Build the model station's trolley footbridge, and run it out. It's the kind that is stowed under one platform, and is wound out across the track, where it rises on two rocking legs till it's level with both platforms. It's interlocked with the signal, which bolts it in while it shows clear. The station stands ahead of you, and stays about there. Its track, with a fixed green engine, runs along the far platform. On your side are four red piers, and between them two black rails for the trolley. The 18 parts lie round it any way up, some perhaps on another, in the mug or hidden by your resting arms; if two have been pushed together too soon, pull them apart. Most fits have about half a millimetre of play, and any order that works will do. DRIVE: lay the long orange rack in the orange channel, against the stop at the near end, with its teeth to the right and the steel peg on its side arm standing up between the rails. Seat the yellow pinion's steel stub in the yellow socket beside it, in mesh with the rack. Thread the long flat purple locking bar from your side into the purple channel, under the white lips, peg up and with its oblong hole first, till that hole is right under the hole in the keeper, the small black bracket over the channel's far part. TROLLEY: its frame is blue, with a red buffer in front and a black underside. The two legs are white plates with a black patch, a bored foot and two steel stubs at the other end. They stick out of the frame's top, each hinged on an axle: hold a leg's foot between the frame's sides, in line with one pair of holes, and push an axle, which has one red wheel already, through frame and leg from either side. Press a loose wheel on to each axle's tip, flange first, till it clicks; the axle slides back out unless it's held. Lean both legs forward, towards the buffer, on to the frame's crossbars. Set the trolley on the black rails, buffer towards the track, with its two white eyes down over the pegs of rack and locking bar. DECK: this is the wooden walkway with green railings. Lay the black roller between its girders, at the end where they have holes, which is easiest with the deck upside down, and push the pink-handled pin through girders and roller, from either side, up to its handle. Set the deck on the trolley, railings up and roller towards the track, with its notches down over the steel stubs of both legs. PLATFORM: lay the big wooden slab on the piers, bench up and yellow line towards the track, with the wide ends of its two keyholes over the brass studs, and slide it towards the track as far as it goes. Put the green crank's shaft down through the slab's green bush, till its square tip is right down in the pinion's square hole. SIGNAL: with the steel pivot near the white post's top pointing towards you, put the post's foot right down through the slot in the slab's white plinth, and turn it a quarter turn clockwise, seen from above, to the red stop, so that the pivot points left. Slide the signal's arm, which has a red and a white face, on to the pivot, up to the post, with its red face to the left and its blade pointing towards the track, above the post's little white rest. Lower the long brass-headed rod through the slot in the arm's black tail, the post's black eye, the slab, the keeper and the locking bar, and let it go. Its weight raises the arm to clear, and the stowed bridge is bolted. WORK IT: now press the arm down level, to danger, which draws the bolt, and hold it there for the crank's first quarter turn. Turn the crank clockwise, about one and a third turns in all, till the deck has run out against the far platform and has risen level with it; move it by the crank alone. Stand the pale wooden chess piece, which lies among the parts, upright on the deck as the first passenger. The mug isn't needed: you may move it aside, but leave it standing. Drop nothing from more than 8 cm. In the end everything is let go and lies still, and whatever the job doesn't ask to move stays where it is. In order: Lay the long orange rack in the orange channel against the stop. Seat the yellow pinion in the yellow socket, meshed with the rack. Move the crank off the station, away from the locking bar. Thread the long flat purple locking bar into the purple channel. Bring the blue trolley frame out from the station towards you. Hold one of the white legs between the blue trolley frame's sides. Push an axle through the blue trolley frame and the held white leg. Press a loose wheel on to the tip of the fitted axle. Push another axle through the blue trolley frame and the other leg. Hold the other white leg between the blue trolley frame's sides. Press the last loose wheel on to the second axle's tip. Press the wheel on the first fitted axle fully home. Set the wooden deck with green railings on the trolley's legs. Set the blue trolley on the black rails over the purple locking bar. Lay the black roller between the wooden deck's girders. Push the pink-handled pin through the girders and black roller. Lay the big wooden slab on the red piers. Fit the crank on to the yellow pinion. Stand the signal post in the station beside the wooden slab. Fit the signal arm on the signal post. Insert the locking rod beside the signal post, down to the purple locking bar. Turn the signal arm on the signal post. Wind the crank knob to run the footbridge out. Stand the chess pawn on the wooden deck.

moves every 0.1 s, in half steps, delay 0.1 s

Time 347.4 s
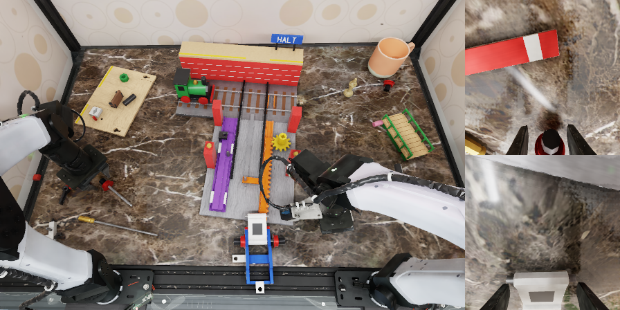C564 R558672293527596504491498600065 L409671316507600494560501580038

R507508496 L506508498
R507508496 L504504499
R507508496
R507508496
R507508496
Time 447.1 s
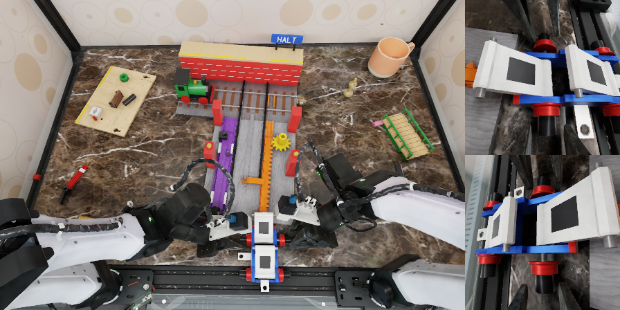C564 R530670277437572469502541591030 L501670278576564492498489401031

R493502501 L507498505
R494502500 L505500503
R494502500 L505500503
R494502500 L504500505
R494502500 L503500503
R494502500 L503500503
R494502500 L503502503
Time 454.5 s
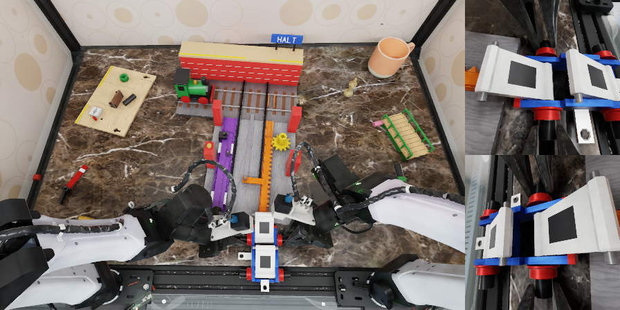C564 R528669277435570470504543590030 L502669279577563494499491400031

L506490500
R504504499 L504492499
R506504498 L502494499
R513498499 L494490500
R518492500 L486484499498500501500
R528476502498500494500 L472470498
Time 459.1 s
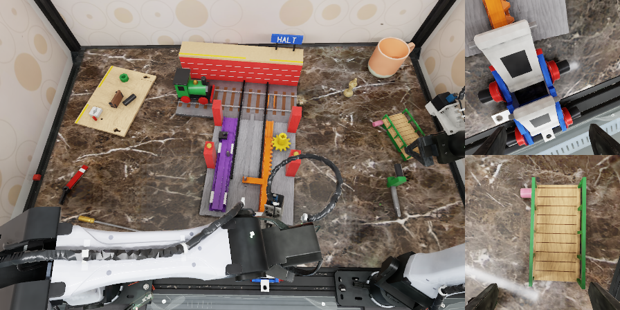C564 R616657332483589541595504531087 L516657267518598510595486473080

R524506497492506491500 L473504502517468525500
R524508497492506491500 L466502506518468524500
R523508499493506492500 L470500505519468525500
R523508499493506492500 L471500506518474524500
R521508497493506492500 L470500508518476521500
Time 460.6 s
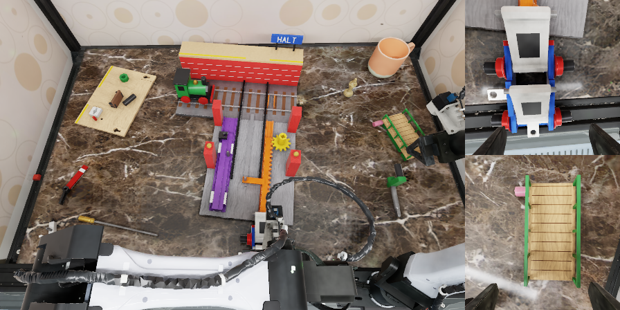C564 R617657332485590541595503530087 L518656264506597522600494498080

R514504498496504495500 L471504515509500516500
R514504498496504495500 L471504515509500516500
R514504498496504495500 L471504515509500516500
R514504498496504495500 L471504515509500516500
R514504498496504495500 L471504515509498516500
R514504498496504495500 L472504514509498516500
R511504498496502495500 L478502511508500512500
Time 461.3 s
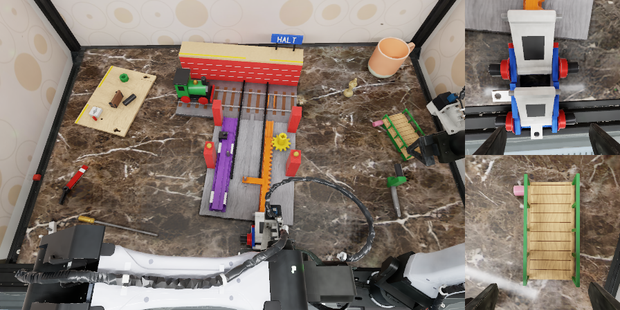C564 R618658332485590540596502529087 L516657265503597524600498498080

R509502498 L482500507505500509500
R506500498 L485498507504500507500
R504500499 L485498505504500507500
L485498505504500507500
L485498505504500507500
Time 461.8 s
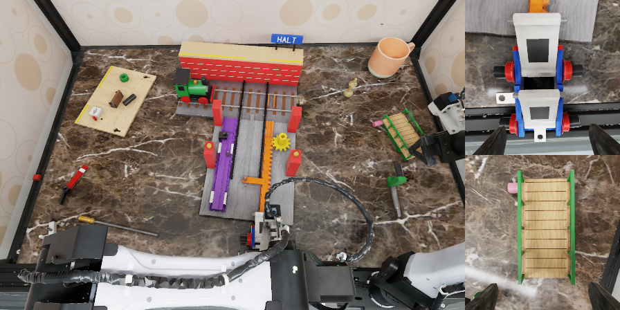C564 R619658332487591540596501528087 L516657265502597525600499498080

L485498505502500506500
L487498503502500506500
L490498504
L490498504
L490498504
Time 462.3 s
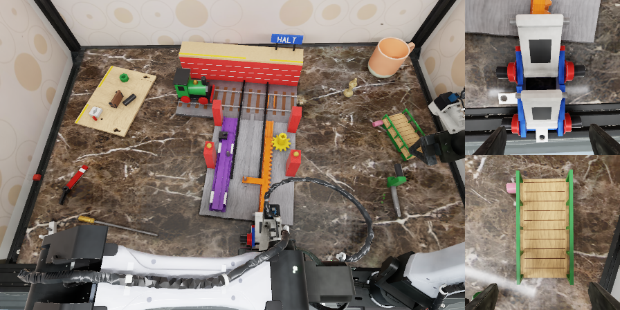C564 R620658332487591539596501528087 L515657265501597525600499498080

L491498505
R497506500 L491506505
R497510503 L490512506
R497522508502500499500 L491528511503498503500
R497530515 L489544515
R497538518 L489554518
R495542515502502499500 L492552515504500502500
R491538514 L496542517
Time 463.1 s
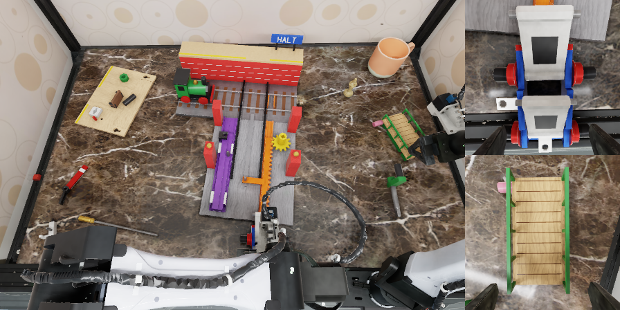C564 R621662334488591540596500528087 L514663265500597525600500498080

R488532513 L499530517
R491526514 L499522517
R491526511 L496520517
R491526508503500500500 L492520515
R490522504 L491518514
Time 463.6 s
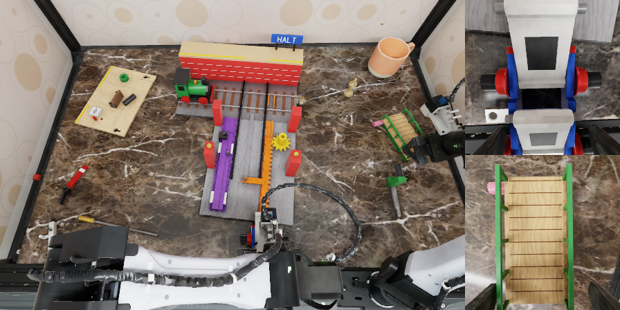C564 R621666337489591541596499528087 L515667266502597526600498498080

R488522505 L489514512
R487522506 L488512510
R488520505 L486510512502500506500
R487516501 L486510512502500506500
R489512499 L486510512502500506500
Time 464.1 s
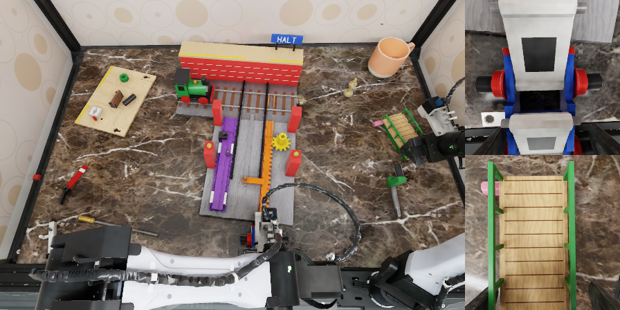C564 R621668338490590541596498528087 L516667267503596526600498498080

R487510498 L485512510502500506500
R487510498 L485510510502500506500
R487510498 L487510509
R486510496 L491506508
R487510498 L491506508
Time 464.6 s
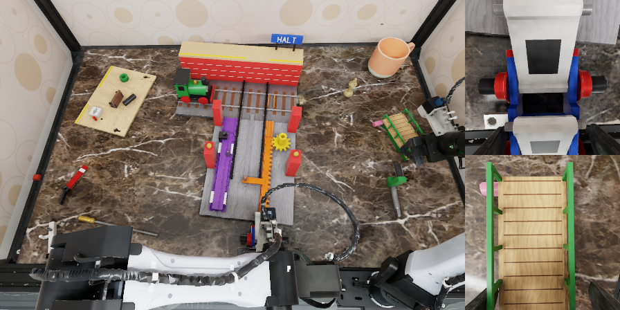C564 R621668338490590541596498528087 L515668267502596527600499498080

R487510498 L492506507
R487510498 L492506507
R487510498 L492506507
R487510498 L492506507
R489510496 L492506507
R493506498 L492506507
L493504504
L496502501
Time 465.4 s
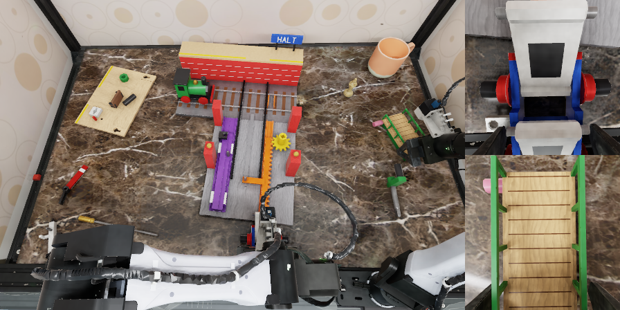C564 R619670337489591541596499528087 L514668268501596527600500498080

hold
hold
R497500500500500500460 L497500500498500501460
R498498501500500500460 L497500500498500501460
R500498500500500500460 L497500500498500501460
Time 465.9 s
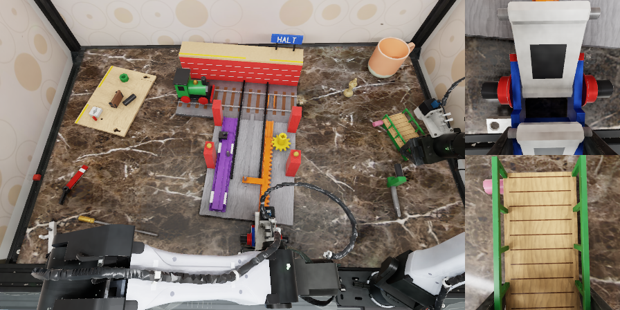C564 R619670337489591541596499528066 L514668268501596527600500498059

R500498500500500500460 L497500500498500501460
R500498500500500500460 L497500500498500501460
R500498500500500500460 L497500500498500501460
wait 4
R500488500 L497490500
R500478500 L497482500
R496456498 L497458500
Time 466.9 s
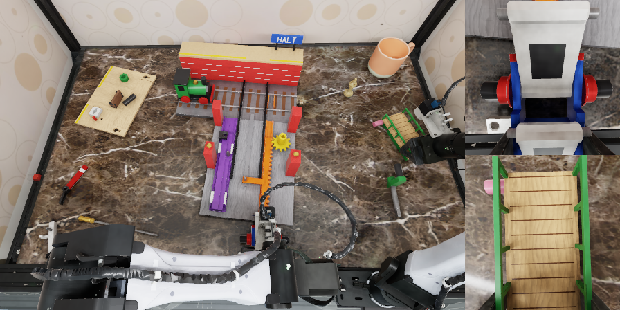C564 R619670337489591541596499527066 L514668268501596527600500497059

R492432499 L497438500
R465408493499502498490 L499416511
R445390492500504497490 L504400523502502493490
R430396484500508497490 L497398545502502490490
R430414474499510498490 L486396560502504490490
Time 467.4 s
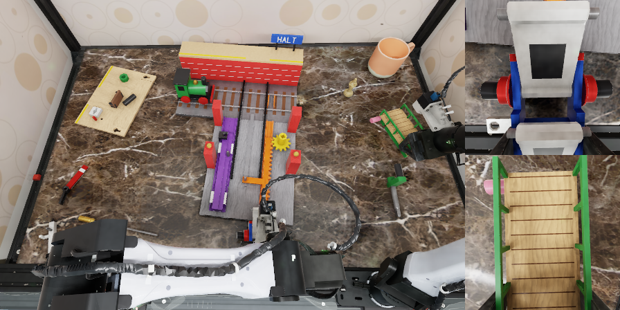C564 R610657336488591539596500528066 L512661271495597525600506498059

R434434467497512500490 L481398567501506489490
R457460471496512501490 L491416545504506489490
R454476463494512502490 L490418540504510489490
R449482457494514500490 L486418544502510487490
R433478450496514498490 L480410557504510486490
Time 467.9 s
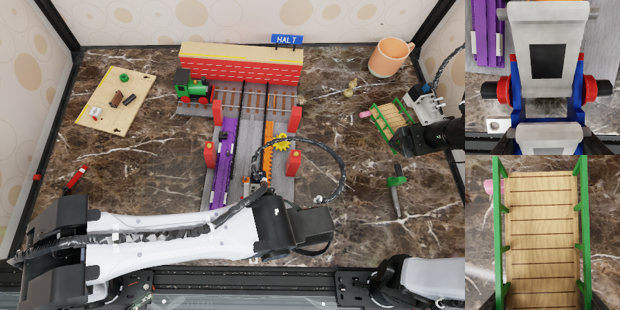C564 R598650330490593536597501524066 L507653282493597523600508496059

R452474463500512497490 L488416550505508485490
R460476463503514497490 L499426554507508483490
R461486455502516499490 L507440554508510485490
R450490443500516497490 L511446565508510485490
R460488458502512499490 L513448555508508485490
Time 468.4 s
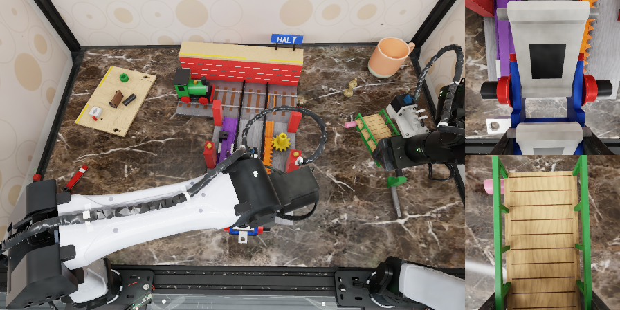C564 R585648321492593535598501520066 L502647293494597522600507494059

R469492458504516499490 L523462563508508485490
R471500451504518499490 L532478567508510485490
R462506438504518499490 L540490582509510486490
R472498455506514498490 L538490568509508486490
R483510462506518498490 L540488571511508485490
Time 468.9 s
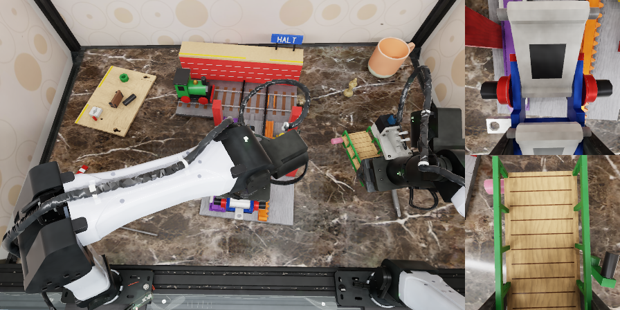C564 R575649309492593536599502517066 L501649306494597522599508492059

R488526462507520499490 L540484577512508484490
R483540453507518499490 L542488591514508483490
R491522474510516499490 L537484576514506483490
R496508493513514499490 L533486575512506484490
R502502506514514498490 L532482567512508484490
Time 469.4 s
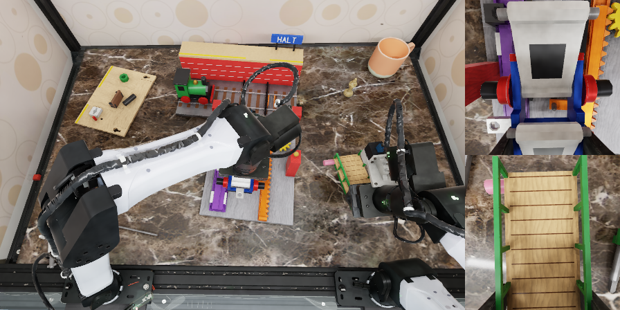C564 R572657299494594535599502510066 L501654318494597522599508491059

R503508503514510498490 L533482569514508483490
R501506504514510498490 L534482566514506483490
R504498510514508498490 L533476553515504484490
R504490517511506498490 L538476544515504484490
R507486520511506498490 L537476537514504483490
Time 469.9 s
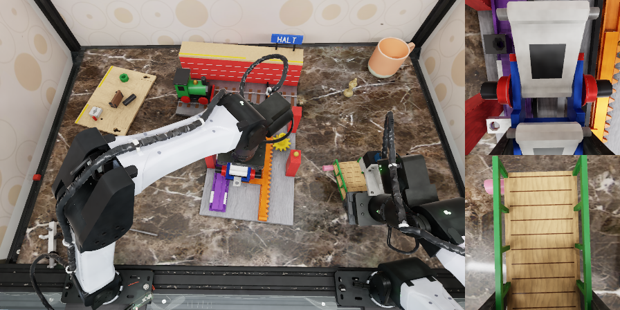C564 R571660297496593536600502507066 L501658326494598521599508488059

R504486520511504498490 L536478535514504483490
R506484522514504498490 L533480535514502483490
R506484522514504498490 L532480533515502484490
R504484520511502498490 L532478528514500485490
R504486517511502498490 L530484522512500487490
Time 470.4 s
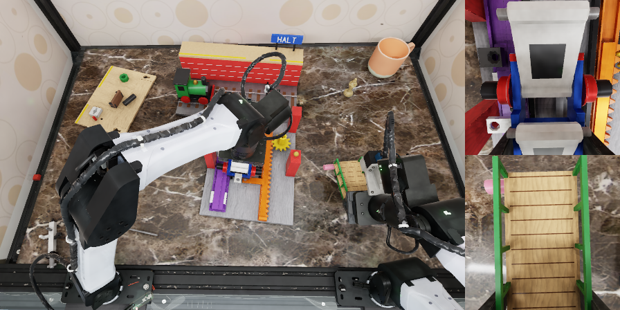C564 R571660297496593536600502506066 L502659329496597523599507486059

R504486517511502498490 L528490520512500487490
R506486519511502498490 L528490520512500487490
R504488517510502496490 L528490520512500487490
R504486517510502496490 L528490520512500487490
R506486519511502498490 L527490519512498487490
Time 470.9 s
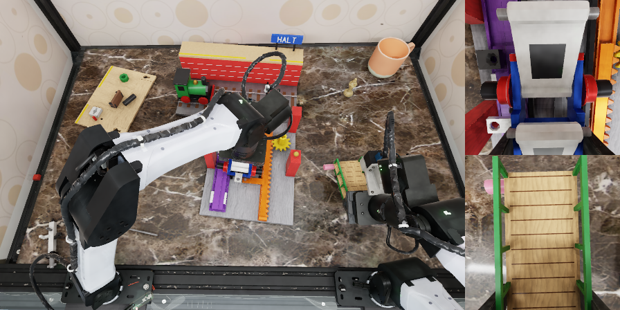C564 R571660297496593536600502506066 L502659329497597523599507486059

R506486519511502498490 L527490519512498487490
R506486519511502498490 L527490519512498487490
R504486517511502498490 L527490519512498487490
R504486517511502498490 L527490519512498487490
R504486517511502498490 L527490519512498487490
R506486519511502498490 L527490519512498487490
R506486519511502498490 L527490519512498487490
R506486516511502498490 L527490519512498487490
R504486517511502498490 L527490519512498487490
R504488517510502496490 L527490519512498487490
R506488516509502498490 L527490519512498487490
R507488518511502498490 L527490519512498487490
R506486519511502498490 L527490519512498487490
R504486517511502498490 L527490519512498487490
R504488517509502498490 L527490519512498487490
R504486517511502498490 L527490519511498488490
R506486519511502498490 L527490519511498488490
R506484519511502498490 L526490520511498488490
R506486519511502498490 L526490520511498488490
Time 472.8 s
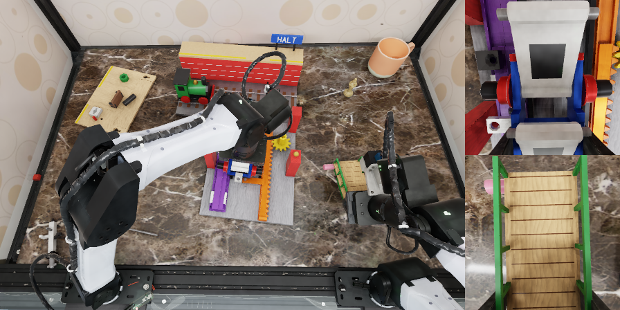C564 R571660297496593537600502506066 L502659329497597523599506485059

R504486517511502498490 L524490519511498488490
R504486517511502498490 L523490517509498489490
R504486517511502498490 L523490517509498489490
R506486519511502498490 L523490517509498489490
R506486519511502498490 L523490517509498489490
R504488517509502498490 L523490517509498489490
R504486517511502498490 L522490516509498489490
R506486519511502498490 L515490511506498492490
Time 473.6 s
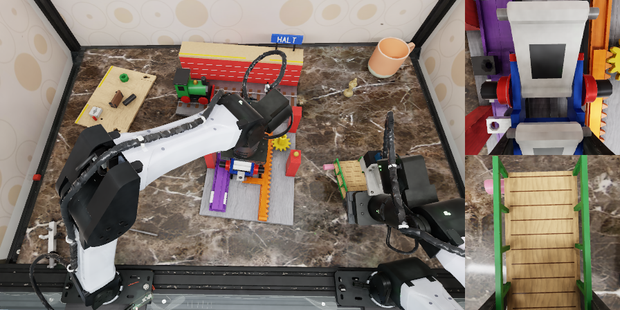C564 R571660297496593537600502506066 L504660331500597526599504486059

R506484519511502498490 L510490505505500496490
R504486517511502498490 L504490502
R504486517511502498490 L503490500
R506486519511502498490 L502490499
R506488516509502498490 L502490499
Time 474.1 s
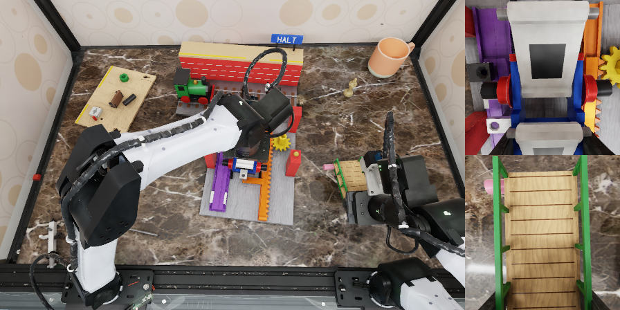C564 R571660297496593537600502506066 L505660331502596527599502486059

R504486517511502498490 L502490499
R504486517511502498490 L502490499
R506486519511502498490 L502490499
R506488519509502498490 L502490499
R506486519511502498490 L502490499
R504484517511502498490 L500490500
R504484517511502498490 L500492500
R504486517511502498490 L498492501
R506486519511502498490 L498492501
R506486519511502498490 L498492501
R504486517511502498490 L500492500
R504486517511502498490 L500492500
R506486519511502498490 L498492501
R506488516509502498490 L498492501
R504488517509502498490 L498492501
R504486517511502498490 L498492501
R506484519511502498490 L498492501
R506484519511502498490 L498492501
R506486519511502498490 L500492500
R504486517511502498490 L500492500
R504486517511502498490 L500490500500498497490
R504486517511502498490 L500488500500496494490
R504486517511502498490 L504490499500496494490
R506486519511502498490 L509492498500498494490
R506488516509502498490 L509496498
R506488516509502498490 L506502498
R504486517511502498490 L506506500
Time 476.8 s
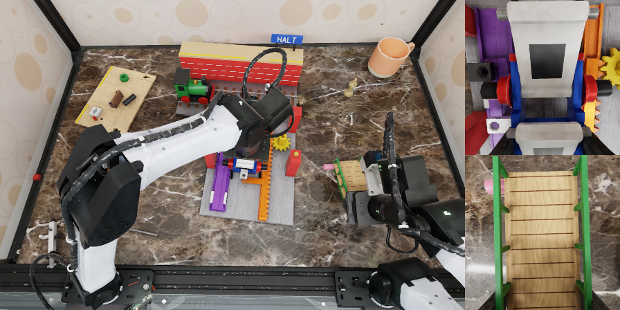C564 R571660297496593537600502506066 L505660332502596528599502488059

R504484517511502498490 L504510499
R506486519511502498490 L504510499
R504488517510502499490 L506510498
R504486517511502498490 L506510498
R504486517511502498490 L506512498
R504486517511502498490 L504510499
R506486519510502499490 L504510499
R506486519511502498490 L506510498
R504486517511502498490 L506510498
R503486519511502498490 L506510498
R504486517511502498490 L506510498
R506486519511502498490 L506510498
R506486519511502498490 L506510498
R504488517509502498490 L504510499
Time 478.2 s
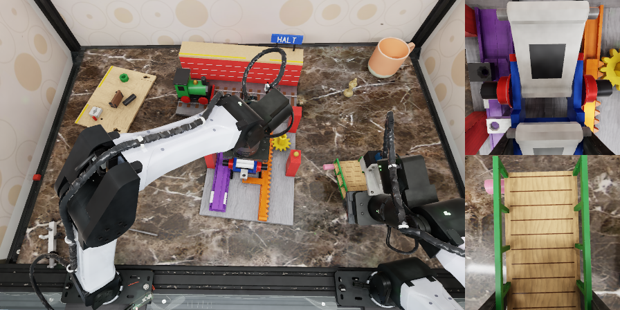C564 R571660297496593537600502506066 L505660332502596528599501488059

R504486517511502498490 L504510499
R506486519511502498490 L500500500500500500490
R506484519511502498490
R506486519511502498490
R504486517511502498490
R504486517511502498490 L502494499499500498490
R504486517511502498490 L503488497
R506486519511502498490 L510490496
R504486517510502499490 L516490494
R506488516509502498490 L515492495
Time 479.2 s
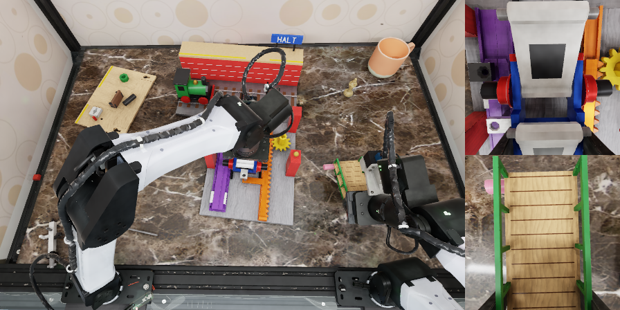C564 R571660297496593537600502506066 L505659332503596528599501488059

R504486517511502498490 L515492495
R504486517511502498490 L513492497
R504486517511502498490 L507494499
R504488517509502498490 L503496500
R504486517511502498490
R506486519511502498490
R506486519511502498490
R504486517511502498490
R504486517511502498490
R506486519511502498490
R506488516509502498490
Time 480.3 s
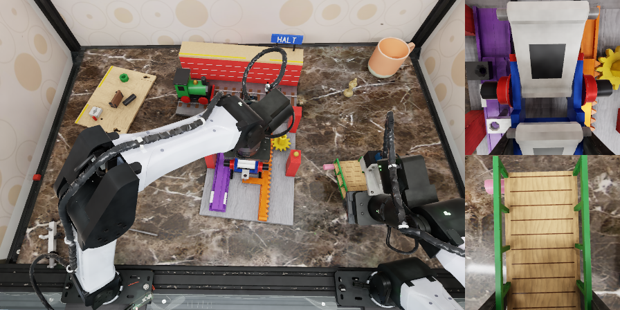C564 R571660297496593537600502506066 L506659331503596528599500489059

R504486517511502498490
R504486517511502498490
R506486519511502498490
R506488519509502498490
R504486517511502498490
